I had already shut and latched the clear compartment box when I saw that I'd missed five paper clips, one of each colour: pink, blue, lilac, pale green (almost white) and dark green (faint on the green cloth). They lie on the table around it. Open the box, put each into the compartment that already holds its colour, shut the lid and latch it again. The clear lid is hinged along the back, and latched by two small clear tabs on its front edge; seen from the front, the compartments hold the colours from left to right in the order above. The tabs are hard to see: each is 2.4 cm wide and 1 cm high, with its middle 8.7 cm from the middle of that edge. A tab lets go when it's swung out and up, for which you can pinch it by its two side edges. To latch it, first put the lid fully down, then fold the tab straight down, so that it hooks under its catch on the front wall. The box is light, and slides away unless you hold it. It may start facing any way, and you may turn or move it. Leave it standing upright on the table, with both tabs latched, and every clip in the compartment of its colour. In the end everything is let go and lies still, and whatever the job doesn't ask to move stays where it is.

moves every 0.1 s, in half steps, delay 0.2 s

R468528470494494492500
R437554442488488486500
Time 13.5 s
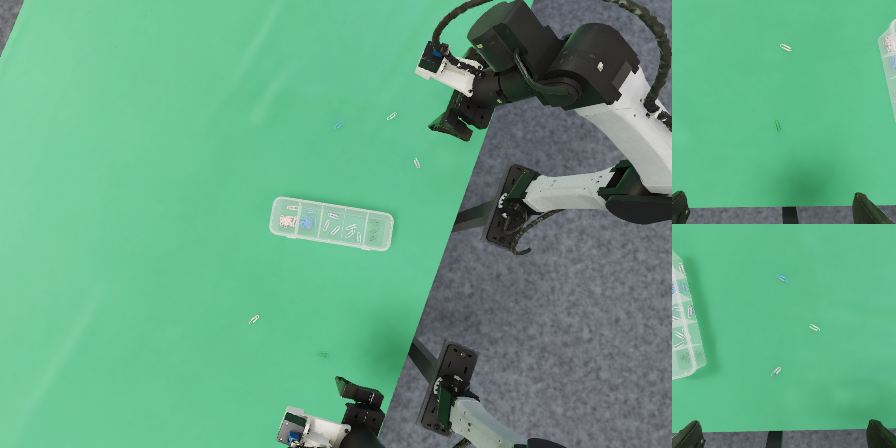C586 R543672319458589516537501593093 L495668192459590518534497594093

R410580420482484479500
R404590420478488476500
R403586424480492477500
R403580422480492479500
R402574420481492481500
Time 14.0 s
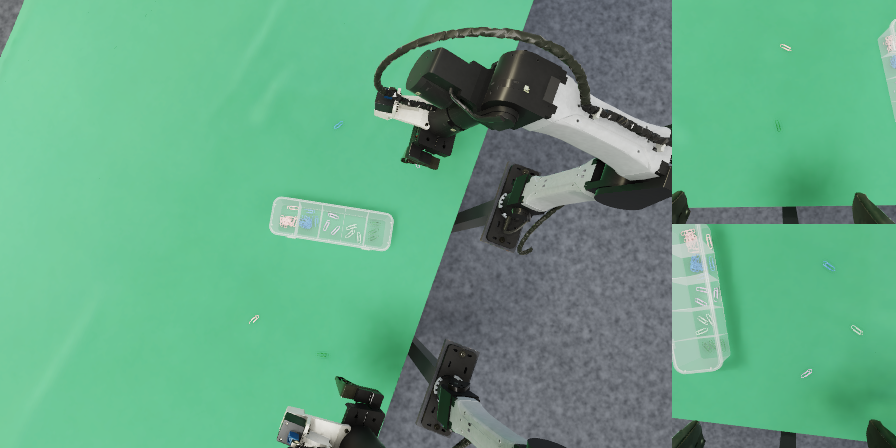C586 R530684306469595503525506597093 L495668192459590518534497594093

R399568417480492483500
R399566410478490484500
R399568408476488482500
R404572408475488479500
R411574406474486477500
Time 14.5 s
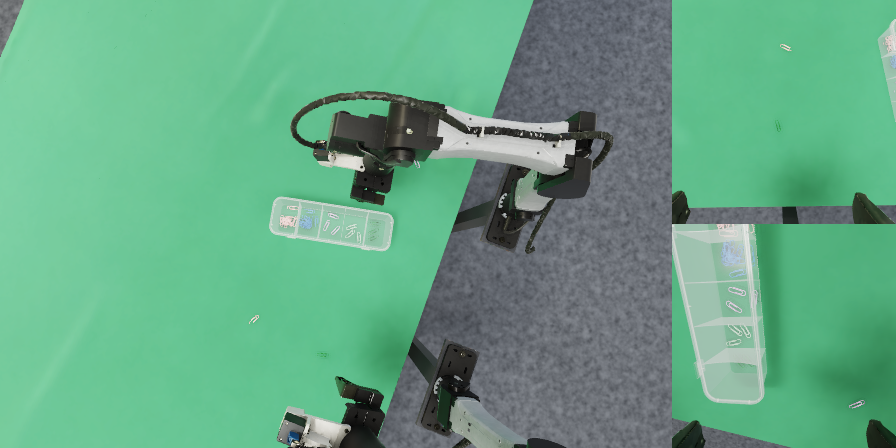C586 R510702290485598490517513598093 L495668192459590518534497594093

R444568427480490479500
R479560449485494482500
R505540470490498486500
R507524479490500491500
R506520483492500491500
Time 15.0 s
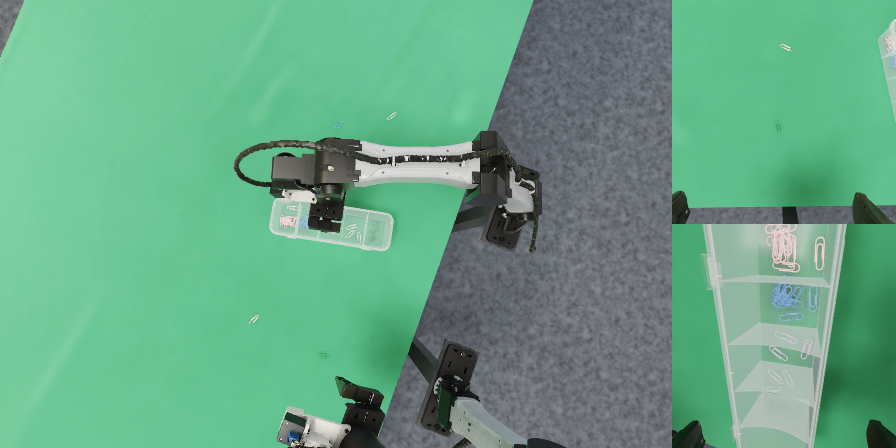C586 R493716276495598479511521597093 L495668192459590518534497594093

R509520486494500492500
R510518489494500492500
R510514489496500492500
R508510488496500492500
R508510488496500492500
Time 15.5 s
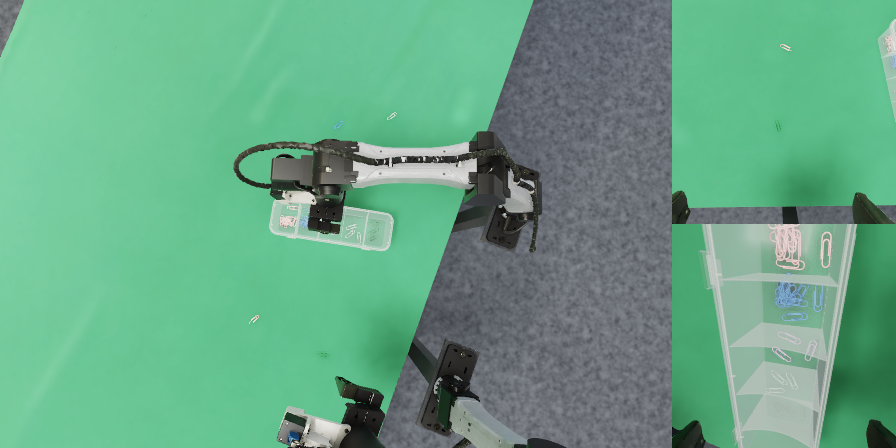C586 R494718276496597478511523597093 L495668192459590518534497594093

R508510490496500492500
R504506493
R506502496
R504496499
R503494499
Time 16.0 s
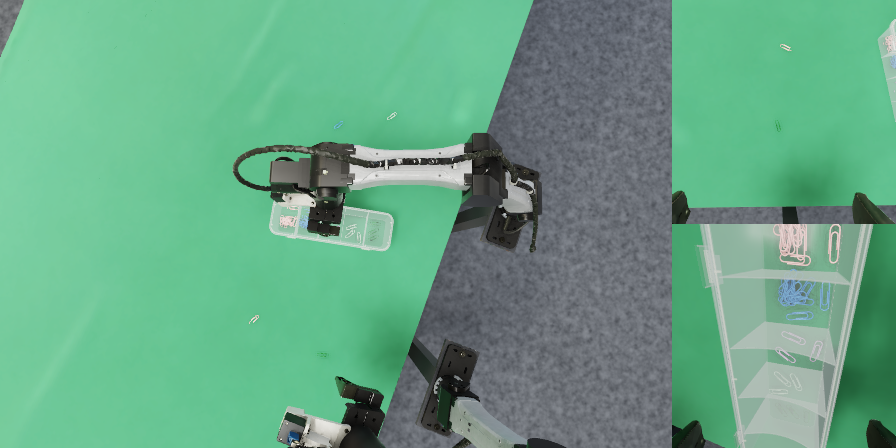C586 R494720274498597476512524596093 L495668192459590518534497594093

R500494500
R500494500
hold
hold
hold
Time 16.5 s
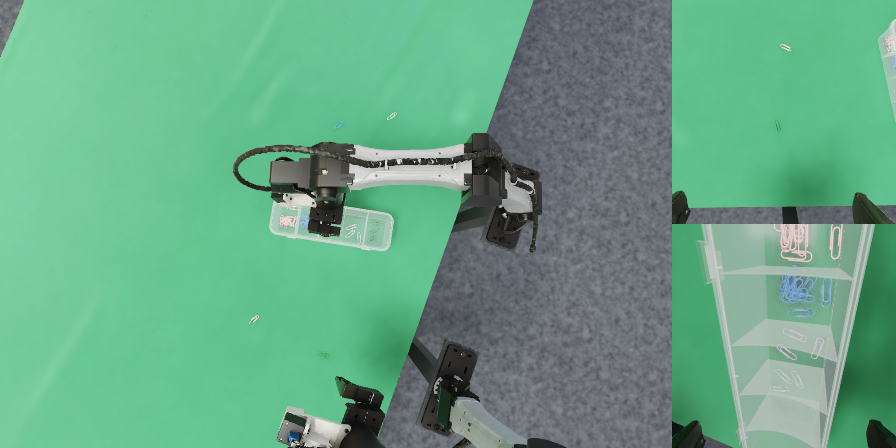C586 R494719274499597476512524596093 L495668192459590518534497594093

R499518496499502502500
R499538491501504503500
R499548491
R494540494500504506500
R484524499501502511500
R484516499501502511500
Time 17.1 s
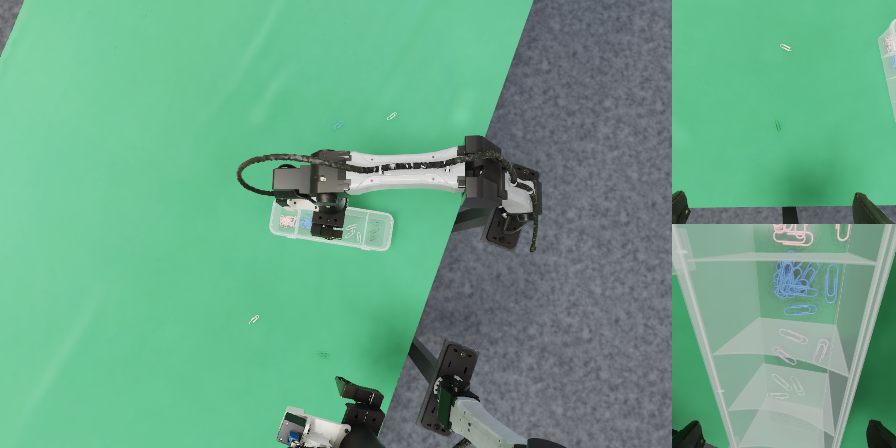C586 R496725273503597476514524596093 L495668192459590518534497594093

R485504495501502511500
R489500490501502509500
R492496487503500505500
R492494485504500506500
R493494489511500504500
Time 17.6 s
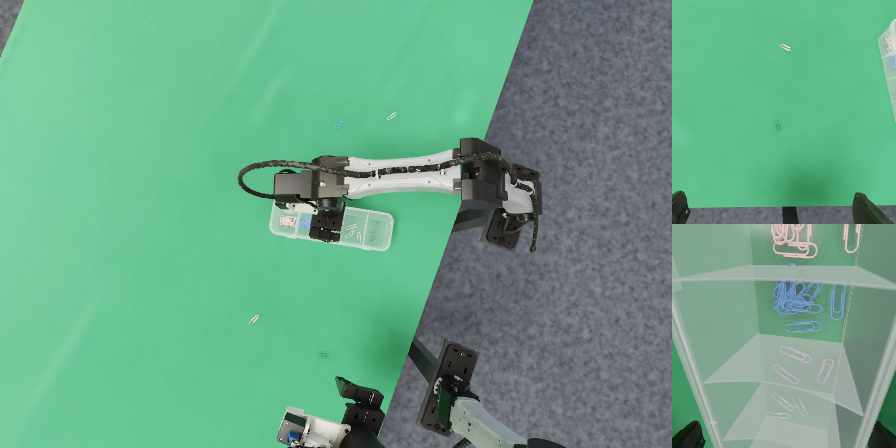C586 R495730272500597476514524596093 L495668192459590518534497594093

R491496495516502503500
R490498499522502503500
R493504502525502500500
R496512507528502499500
R496518511530502497500
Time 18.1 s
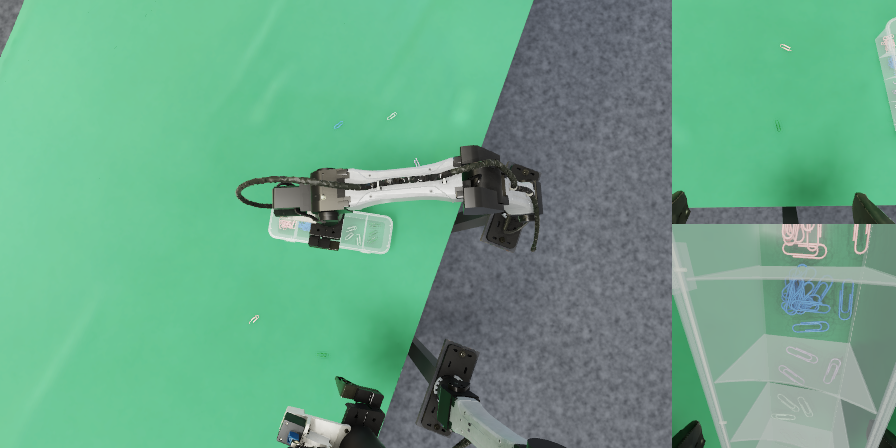C586 R494729268499598482513518597093 L495668192459590518534497594093

R499522515531502495500
R499522515528502497500
R499520515520502498500
R498520514513502498500
R498516512509502499500
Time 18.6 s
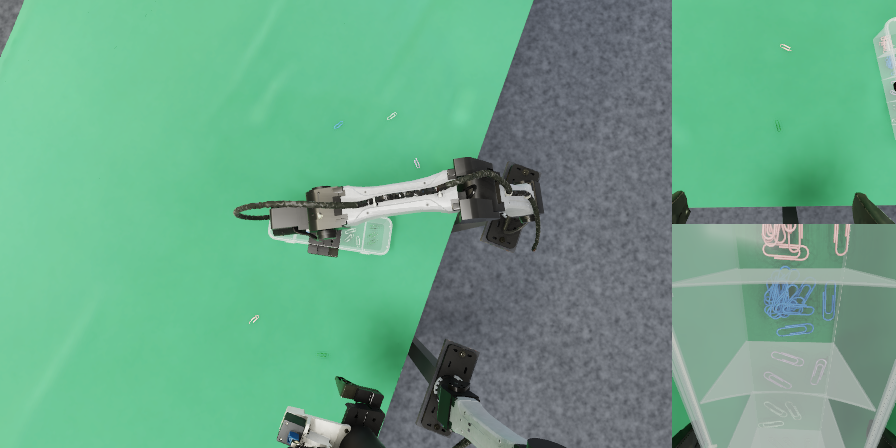C586 R494731268501600496513504599093 L495668192459590518534497594093

R498516512507502498500
R499512510506502500500
R497510510506500500500
R497510510506500500500
R497510510506500500500
R498508508
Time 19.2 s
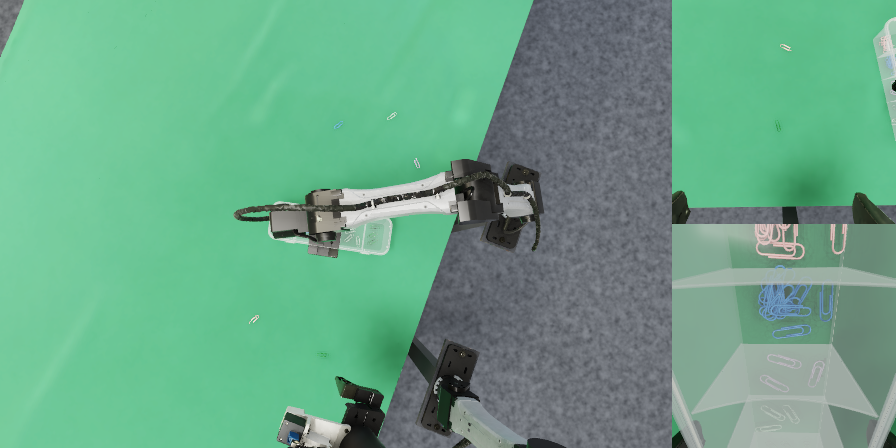C586 R494732268502600499514501599093 L495668192459590518534497594093

R498506508
R498504506
R498504506
R498504506
R501504504
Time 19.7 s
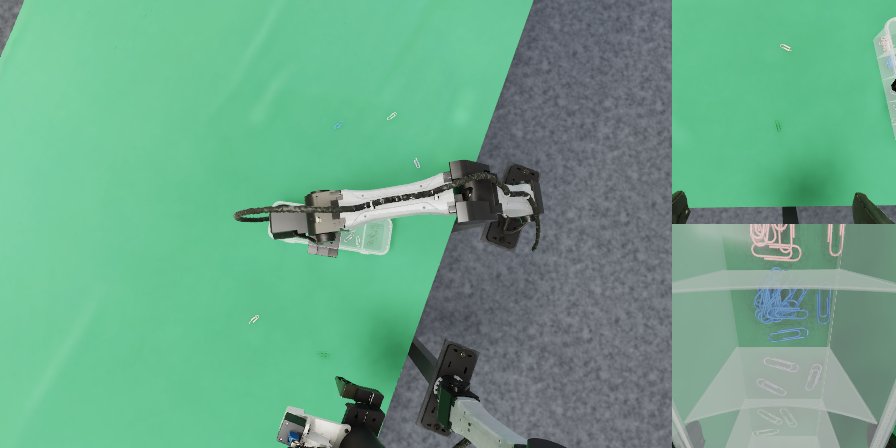C586 R494733269502600500513499599093 L495668192459590518534497594093

R501502503
hold
hold
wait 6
R502500501500500500488
R503500499500500500488
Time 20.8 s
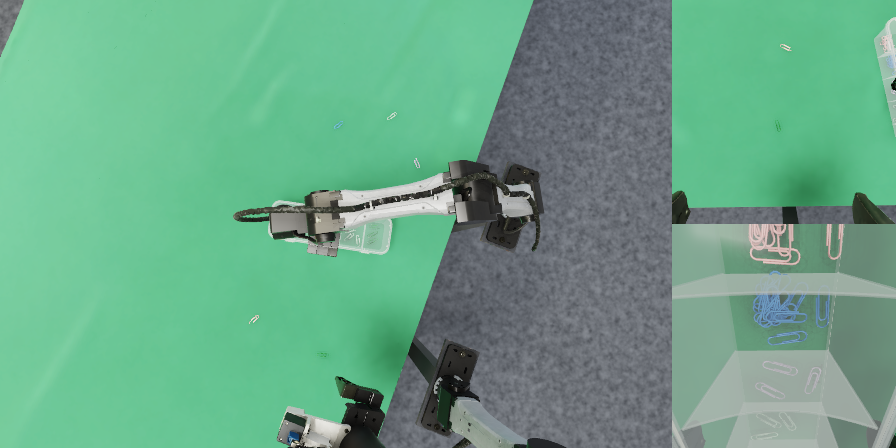C586 R494734269501600501513498599093 L495668192459590518534497594093

R502498501500500500491
R502500501500500500491
R502500501500500500491
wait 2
R502494501
R502488501
R502478501
R502468501
R501464496500484500490
R499462491500470500490
R490468484497448501490
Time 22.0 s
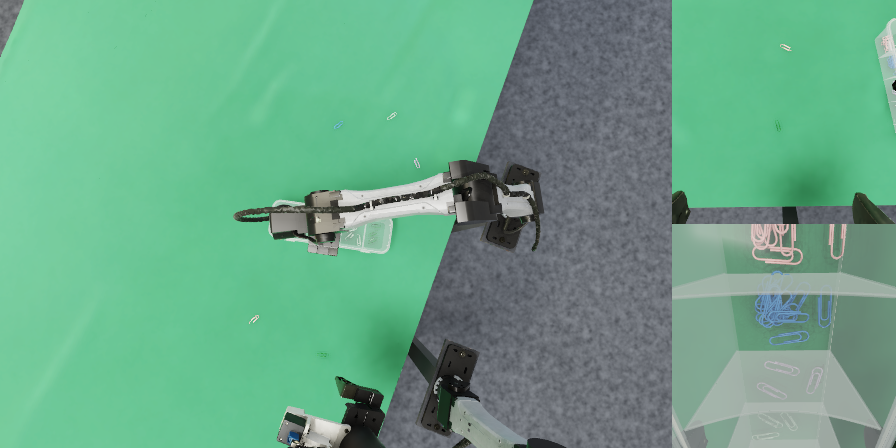C586 R494733270502600502513498599091 L495668192459590518534497594093

R488474479497434503490
R490482474497420501490
R493484468497410501490
R490482467497402503490
R488480467497398503490
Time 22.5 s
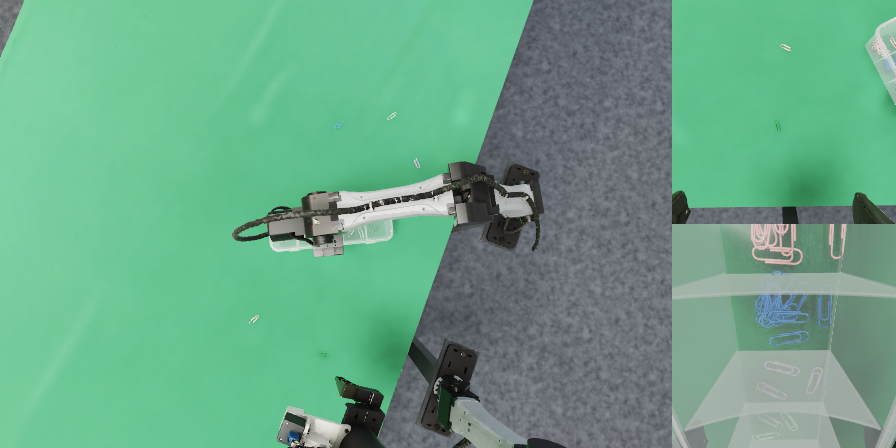C586 R494731269503600502483498599090 L495668192459590518534497594093

R485478468495398503490
R485480468495398503490
R491482470495402503490
R495482471496406501490
R494480473495418503490
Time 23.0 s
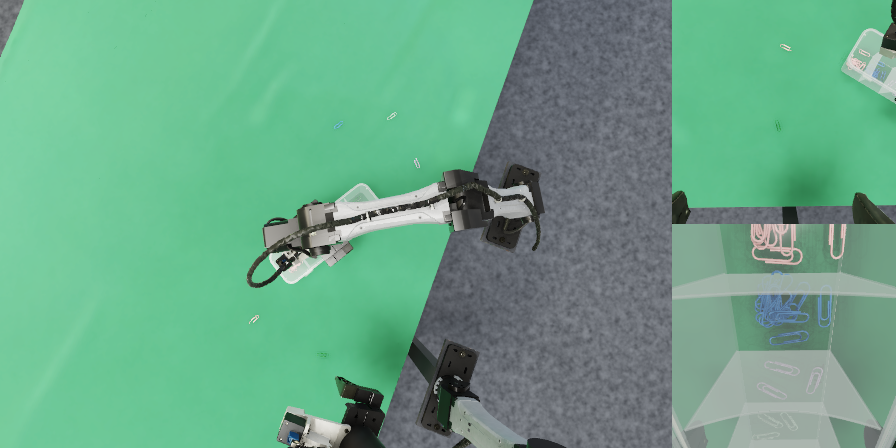C586 R491731266502600503437499578090 L495668192459590518534497594093

R492482474495426503490
R494492479497448503490
R494504481497466503490
R495510484497480503490
R496514486495488503490
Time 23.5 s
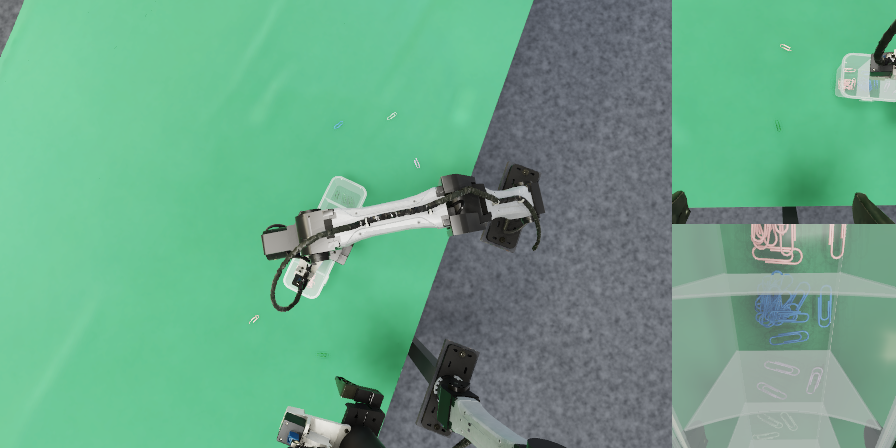C586 R490731264501600503409500540090 L495668192459590518534497594093

R494510487495490503490
R494508485495492503490
R496506486495494503490
R496506486495494503490
R496504486496494501490
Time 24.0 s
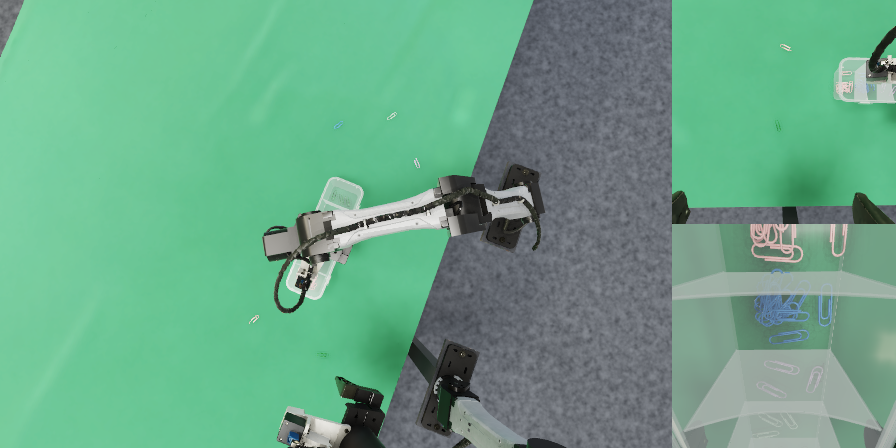C586 R490734263501600503407500536090 L495668192459590518534497594093

R496506486496494501490
R496504486496494501490
R496504486496494501490
R495504488496494501490
R495504488496494501490
R497502489496494501514 L503540530505500512491
R497500489496494501500 L505578561509500524491
R499500489496494501500 L509606583512498535486
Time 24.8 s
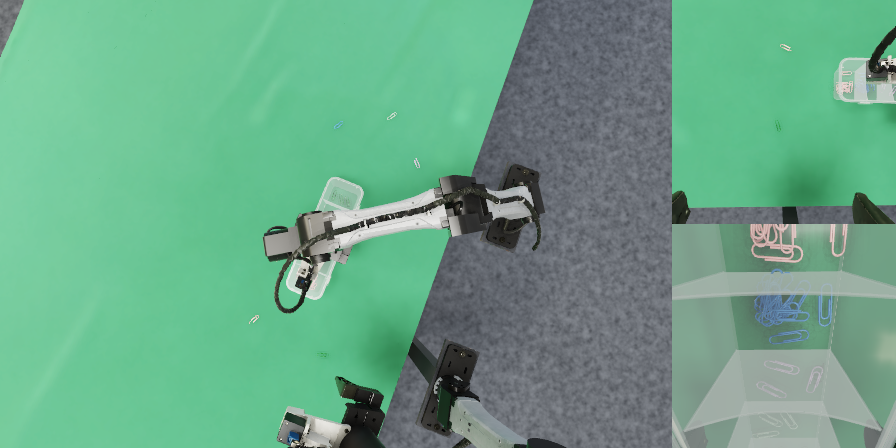C586 R490734263501600503407500536090 L495668192459590518534497594093

R500498494 L490590589516494549491
R502480501 L466576590521488559486
R503466503 L458572591524484561491
R504442506 L457570593526482561486
R504420506501506498500 L457564593528482562490
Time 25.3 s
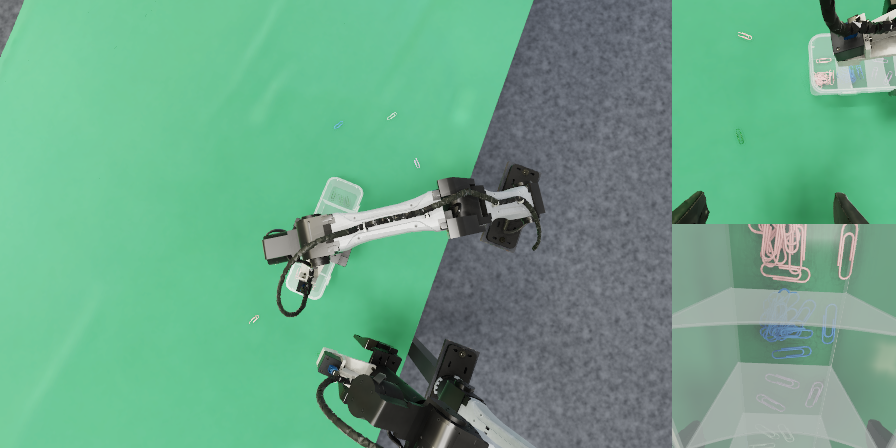C586 R489735261500600501405499531092 L503696208450584524542499591070

R517420512498518514496 L458558596532480563486
R534434519494530525500 L458554596534480564491
R548450528490546537490 L460542590535480560486
R532446530488560549491 L461526582538482557490
R507446530486568563485 L461490567540482551495
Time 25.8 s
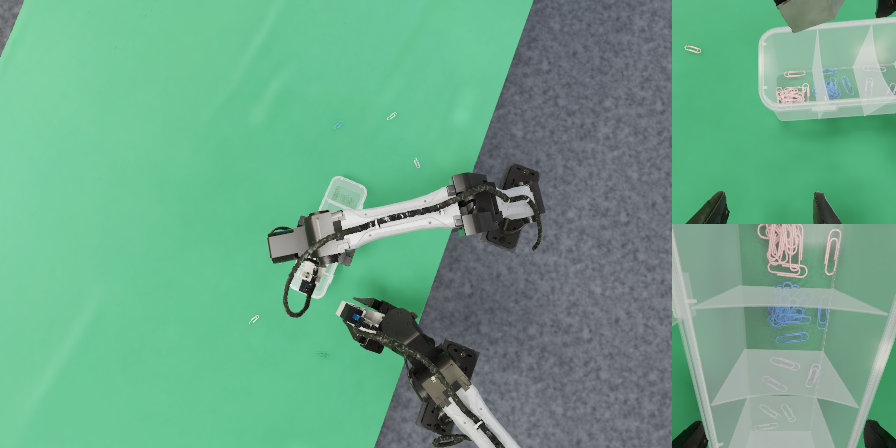C586 R493729262497600500406497535090 L505724225432568528543507590047

R495448530484572568485 L463470555538484544500
R492450531484576568478 L467452538535486535500
R495454530482576568478 L474452521528488524500
R496456530481578565471 L483464507518490514500
R501460528479578565471 L489476501511492510500
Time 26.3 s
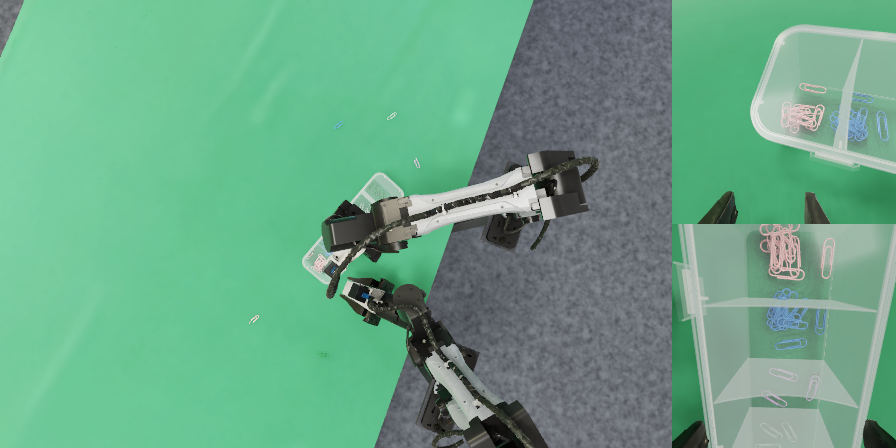C586 R505727267471596501425477562089 L502731236419550531539505592040

R501462528477578564464 L494486498508494507500
R503464530477580564464 L496488499506494506500
R505466531475580563460 L499494497503496503500
R505470529473582563460
R509474530468580565460 L499502496
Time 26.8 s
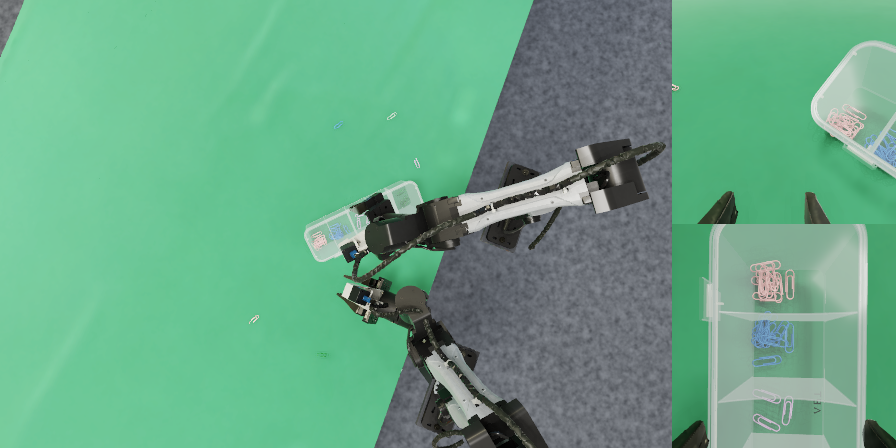C586 R510726271446583511458462582089 L500727237416544532536501593040

R515478532464578566490 L501504498
R517492533454572569490
R517506531447564571490
R509516524447554565490
R506526519450548557490
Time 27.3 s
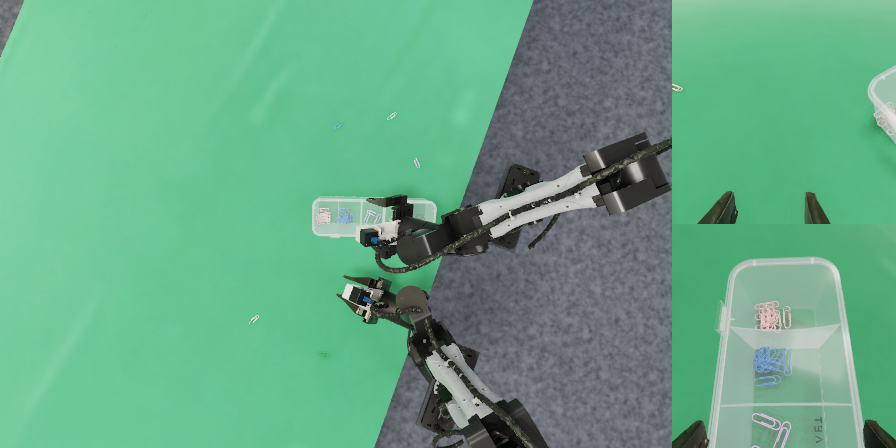C586 R514726274428563527502462593089 L500726236415543531535501594040

R505528516459538541490
R509528518469530530490
R513526517479520514490
R516524516487514502490
R517524514493510496490
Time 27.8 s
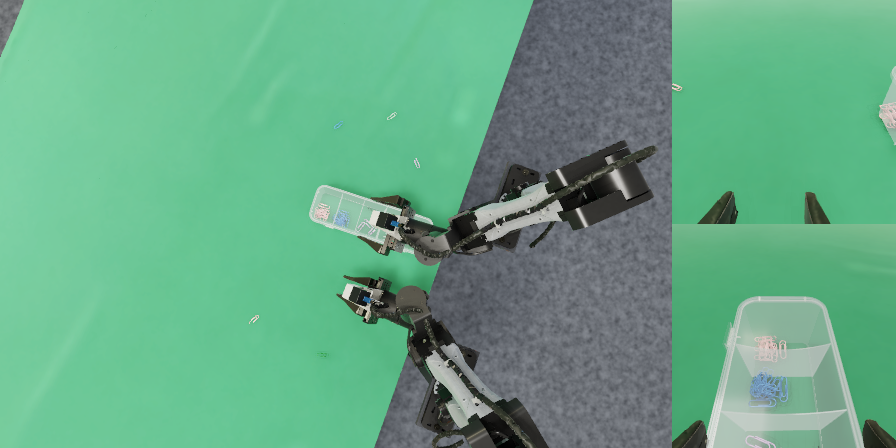C586 R512728275414540532533494594089 L500727236415543531535501594040

R517526514494510494490
R517526514494510494490
R517526514494510494490
R517526514494510494490
R517526514494510494490
R510516508497506497490
R505506504498502499490
R498506499499492497490
R490506497499482497490
R483506494498468499490
R477506493498456499490
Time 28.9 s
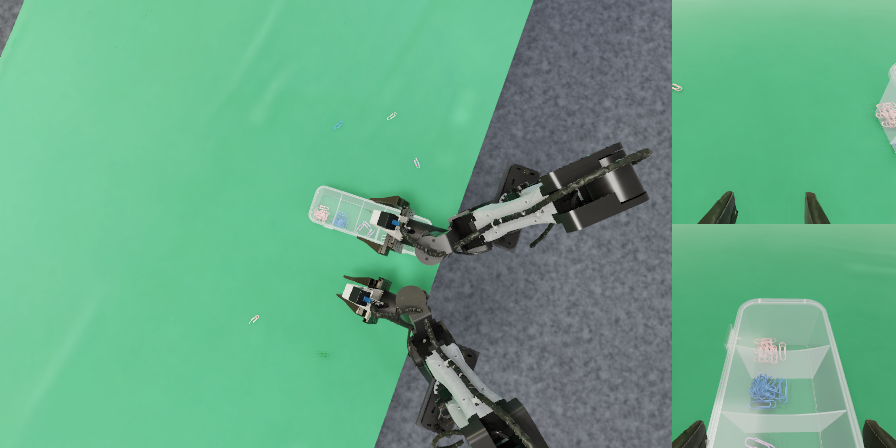C586 R511728274413539530531496595089 L500727236415543531535501594040

R470506488498444499490
R465508478499434497490
R463508465497422497490
R462508456497414495490
R500500500500500500490
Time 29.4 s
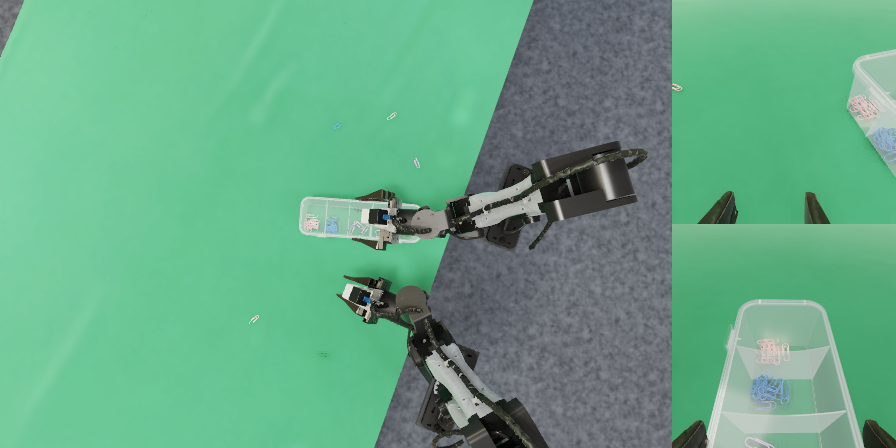C586 R505728274408538508506495600089 L500727236415543531535501594040

R500500500500500500490
R522500497502514501490
R512504508496510499490
R510504516494510498490
R510504514495510496490
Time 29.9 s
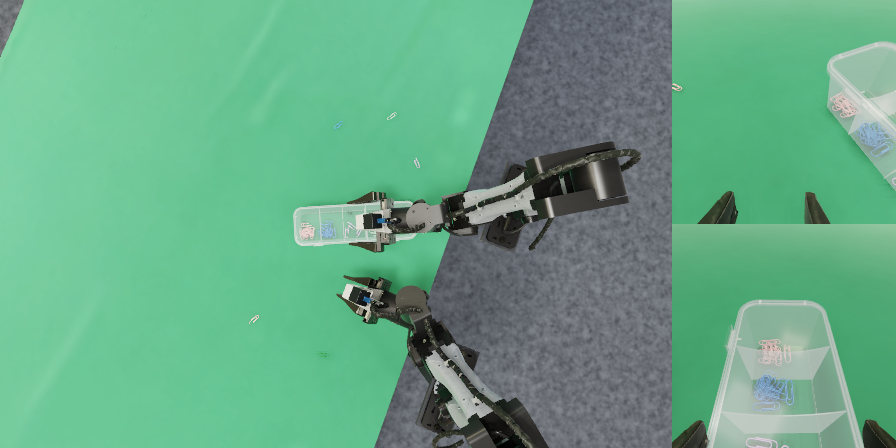C586 R503727271407537498495492600089 L500727236415543531535501594040

R508504513495510496490
R508504513495510496490
R508504513495510496490
R508504513495510496490
R508504513495510496490
R508504513495510496490
R508494513491508495490
R508484513485508493490
R508472513485508493490
R504460514487508496490
R491458508490496499490
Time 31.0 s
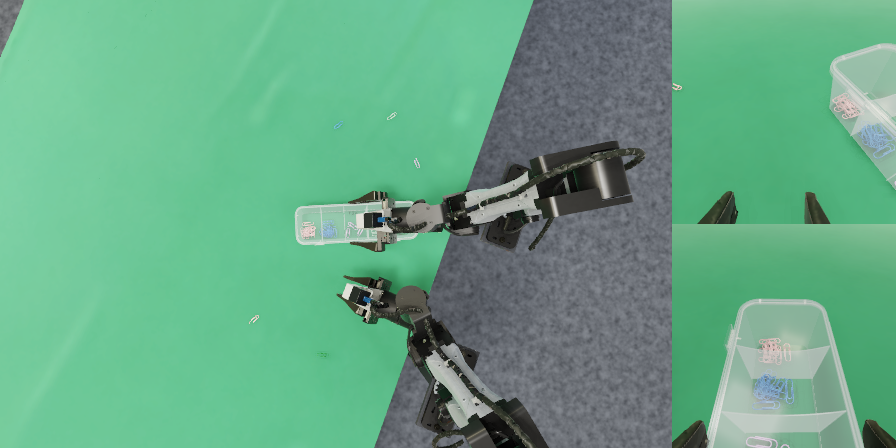C586 R504727271408540498495493600089 L500727236415543531535501594040

R480456504491486503490
R470458496489470507490
R464460486491454510490
R458460474490440511490
R455460464490428511490
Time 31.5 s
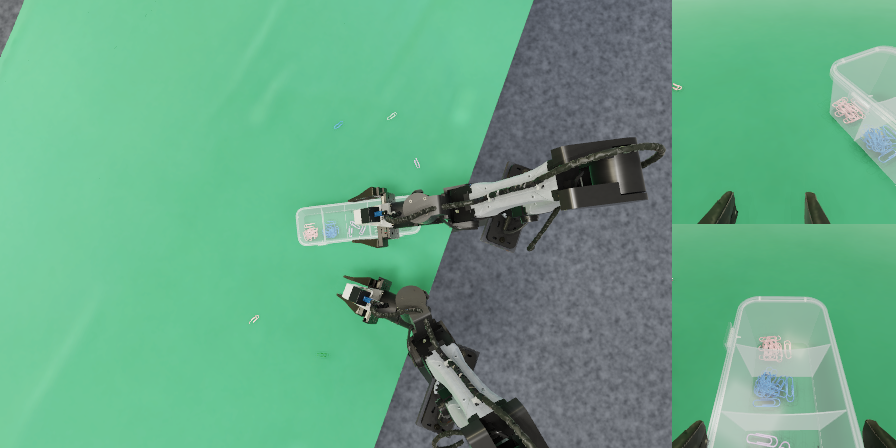C586 R504727272411545492489496599089 L500727236415543531535501594040

R455458456490420511490
R460456453490414511490
R465456453489412513490
R470456457491414514490
R477456461491418514490
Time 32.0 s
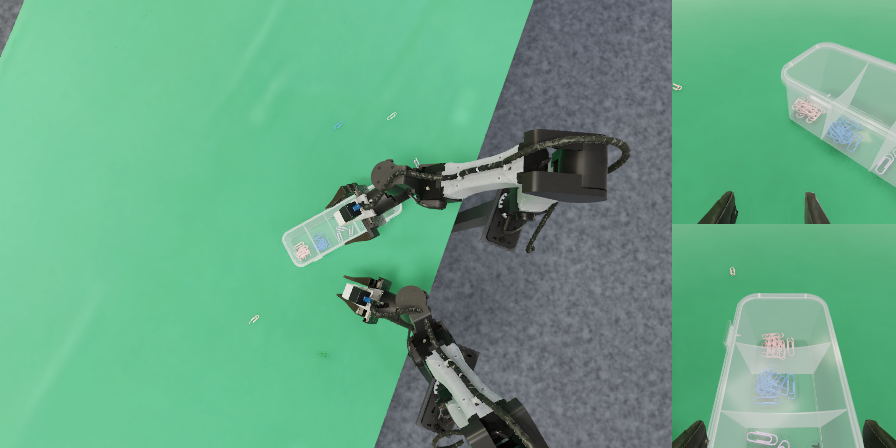C586 R496727269422545457452501588089 L500727236415543531535501594040

R483458467492424512490
R492466474491436510490
R500476481490446505490
R511490487491464503490
R515496494491480501490
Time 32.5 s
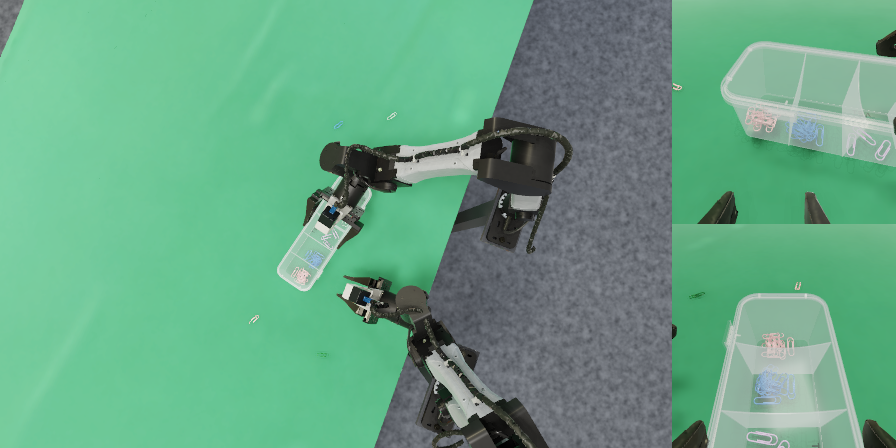C586 R487726262449541425417500556089 L500727236415543531535501594040

R515496499491490501490
R508500502490496499490
R505502504490498497490
R505506504491500495490
R504506506494502494490
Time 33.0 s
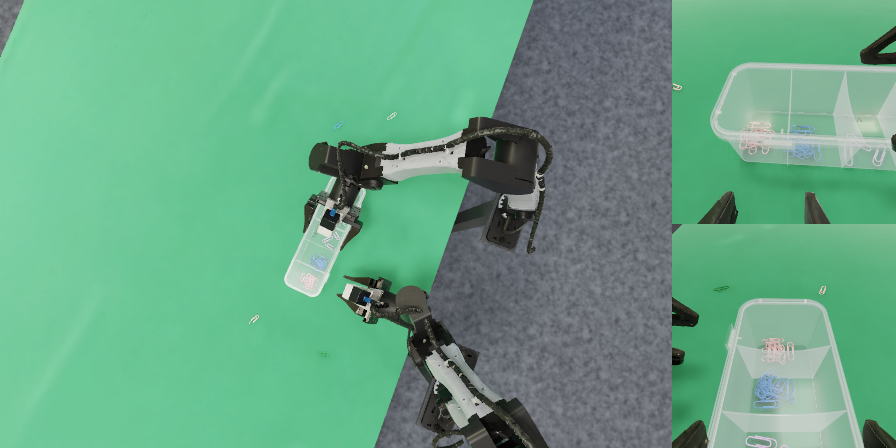C586 R488727260460539417409497542089 L500727236415543531535501594040

R504508506494502492490
R504508506494502492490
R504508508494502492490
R504508508494504492490
R504508508494504492490
R504508506494502492490
R504508508494502492490
R504508508494504492490
R504508508494504492490
R506506513496506494514
R507502517497508497505
R508502515495508496505
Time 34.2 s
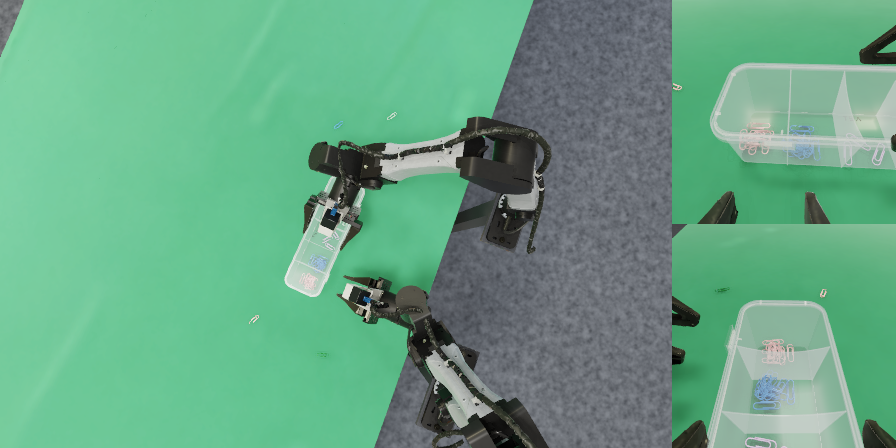C586 R488727260461538416409496541089 L500727236415543531535501594040

R505502516498510493500
R503502518499510489500
R503502518502510488500
R503486518502510488500
R503470518500510487500
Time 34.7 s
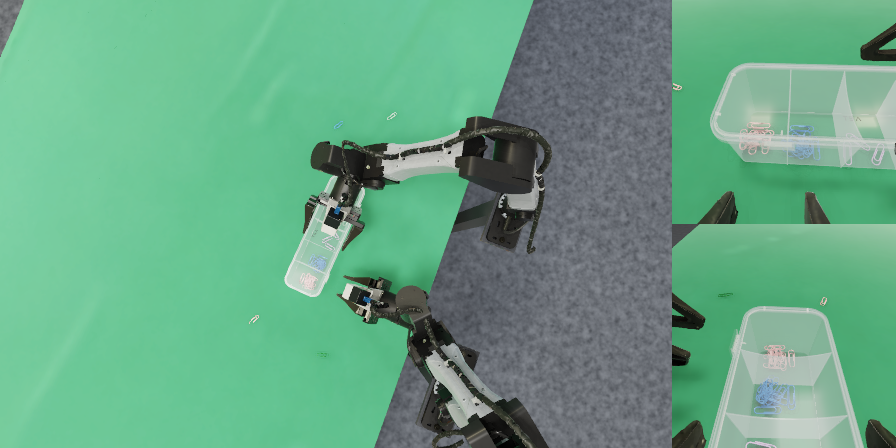C586 R488727259460534415409493540092 L500727236415543531535501594040

R503450518502512488500
R500430519501510490500
R496432520500510494500
R490440518501508498500
R493454516501508498500
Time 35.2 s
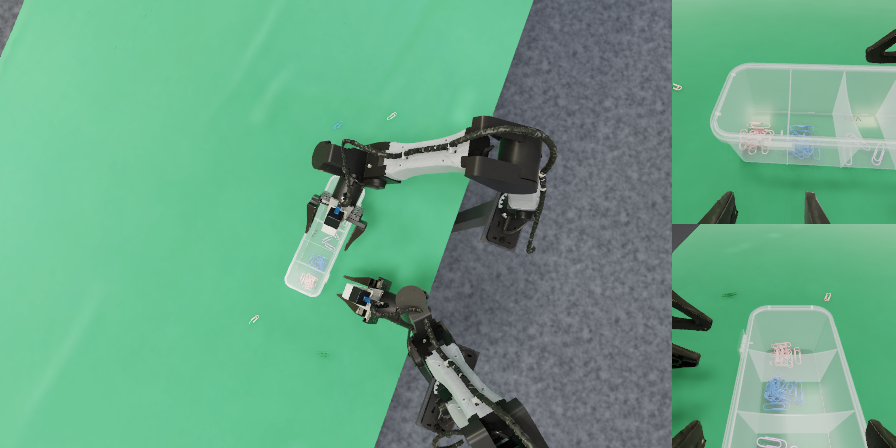C586 R490725259461536415409498541092 L500727236415543531535501594040

R493462516501508498500
R493460516500508500500
R491460516501508503500
R489462513501508504500
R492472510
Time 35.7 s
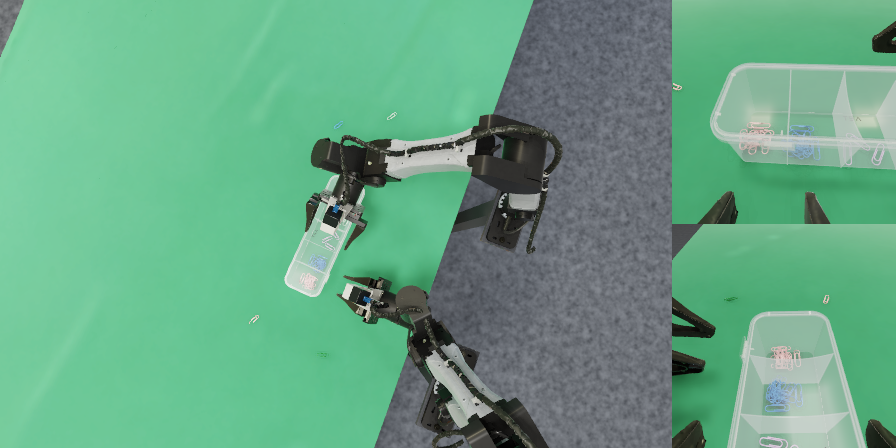C586 R490723260461537416409500542092 L500727236415543531535501594040

R496488505
hold
hold
hold
hold
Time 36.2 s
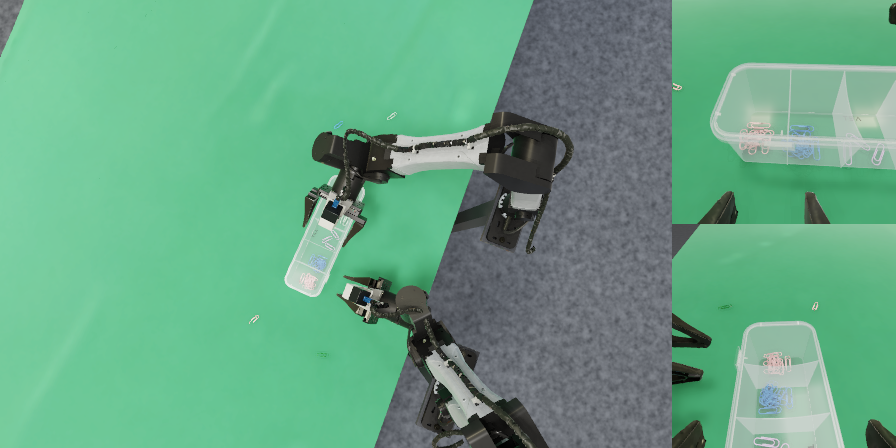C586 R489718262458537417411499545092 L500727236415543531535501594040

R518502508503522499491
R537504516504544495491
R553502524504562493485
R540488532507572498490
R530486537508578501485
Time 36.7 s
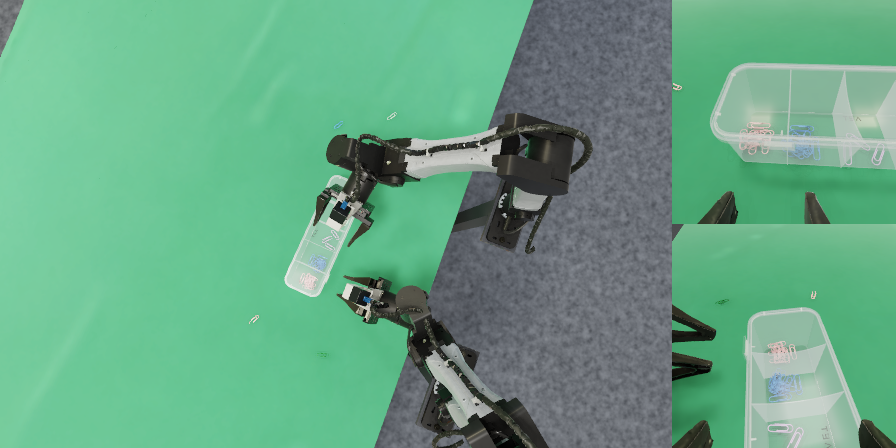C586 R495720263451540423416502555082 L500727236415543531535501594040

R531492535509580499490
R532498536508580496485
R531502542508584494490
R529506545506586494485
R531514546507588492490
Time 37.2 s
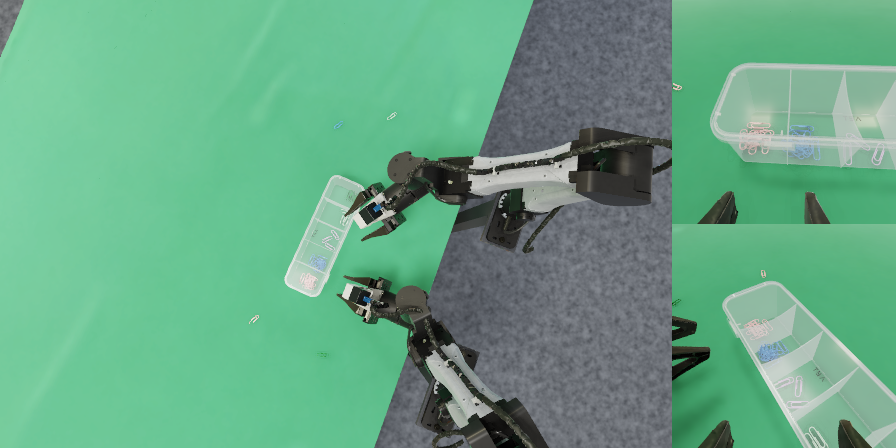C586 R505719267426546450444499583061 L500727236415543531535501594040

R534522551506588494487
R539530555504590493492
R539550555501592498500
R537562554499592504500
R526566550499586510500
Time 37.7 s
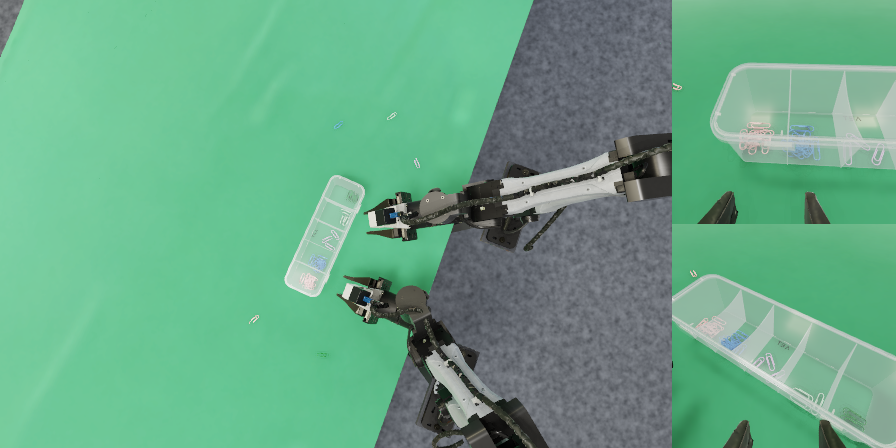C586 R512719270414549489486497599040 L500727236415543531535501594040

R514556547499582516500
R504528539497566522500
R500510532496554524500
R496490526497536522500
R494486517499524516500
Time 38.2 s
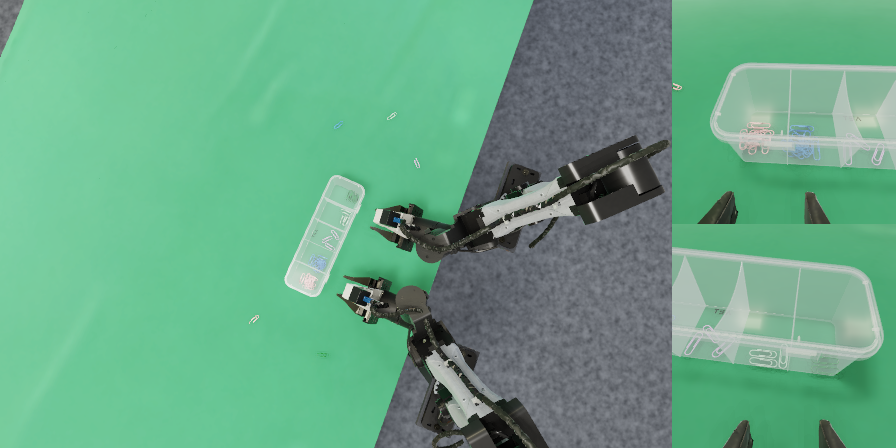C586 R518733275419551530532495595040 L500727236415543531535501594040

R497486510500514513500
R498492506501508509500
R499496504503506505500
R499498502503504503500
hold
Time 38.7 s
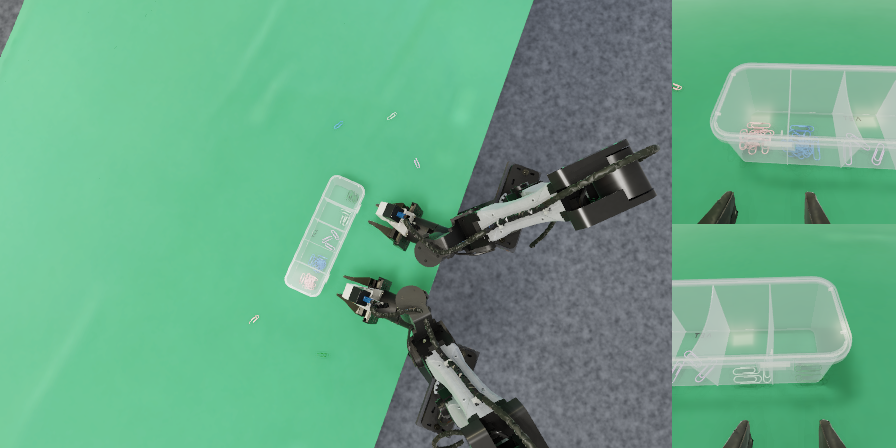C586 R517732278419545538543500590040 L500727236415543531535501594040

hold
hold
hold
hold
hold
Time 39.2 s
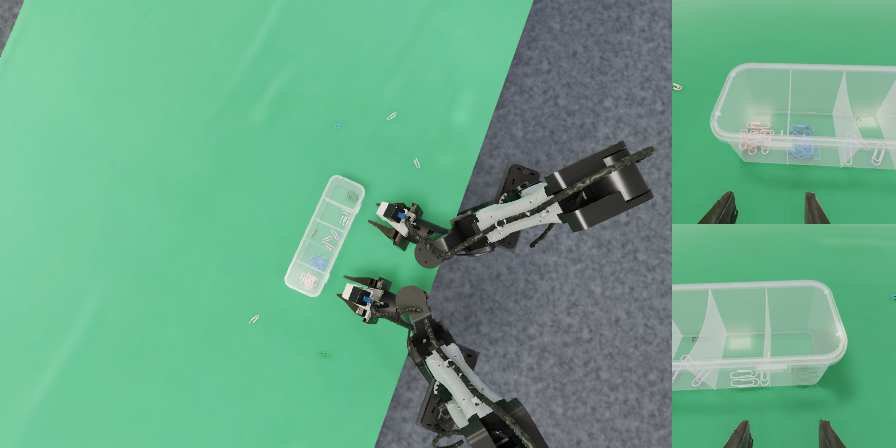C586 R517732278419544540544499590040 L500727236415543531535501594040

R489502501 L490504505500502500500
R479502501 L482508511500504500500
R473502504 L477510518502508501500
R475502505 L472498522505508504500
R481504506 L472486529509508505500
R484506505 L474478529510508508500
